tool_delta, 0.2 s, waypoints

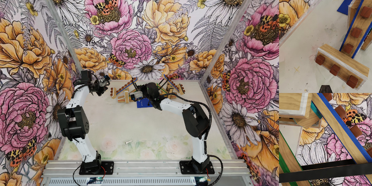R -2 674 622, -56 26 78, -17 -96 20, 0. L -241 678 607, 45 69 57, 63 21 -75, 0. Camera 866, 1 77 64, 100 -1 0

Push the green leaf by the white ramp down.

R487488498500501502500 L500500500
